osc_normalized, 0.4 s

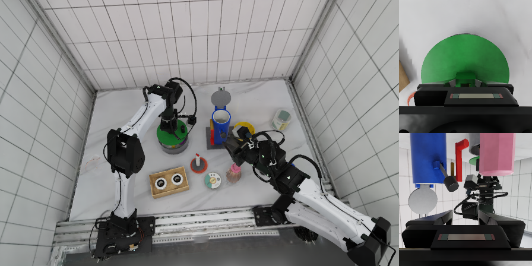R 239 -108 243, 74 62 -26, -64 77 0, 41. L 382 119 120, 1 0 -100, 100 -7 1, 28. Camera -121 13 933, 50 -2 -86, -7 -100 -2

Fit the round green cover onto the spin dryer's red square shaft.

[0.000, 0.000, 0.000, 0.000, 0.000, 0.000, 0.14, 0.003, 0.000, -0.009, 0.000, 0.000, 0.000, 0.52]
